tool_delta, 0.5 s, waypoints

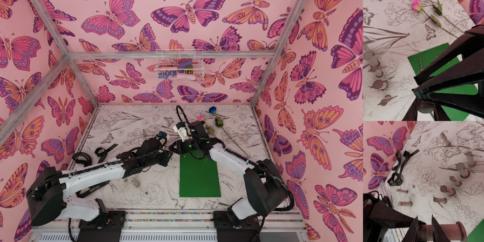R -53 714 412, -81 55 20, 56 63 53, 18. L -62 728 387, 54 65 53, 83 -31 -47, 19. Camera 882, 0 78 63, 100 1 0

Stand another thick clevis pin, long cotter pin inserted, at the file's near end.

R496516469493492508501 L499500501500500500481
